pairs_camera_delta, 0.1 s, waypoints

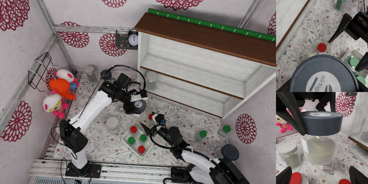R 59 157 853, -70 -54 47, 71 -57 41, 93. L 2 78 838, 63 43 65, 3 82 -57, 87. Camera 982, 1 -57 -82

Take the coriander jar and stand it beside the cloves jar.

R: position x=-20 y=-23 z=+13 rotation rx=+1.4 ry=-0.6 rz=+1.3 | L: position x=+0 y=+0 z=+1 rotation rx=+0.0 ry=-0.4 rz=-0.8 grip=-13
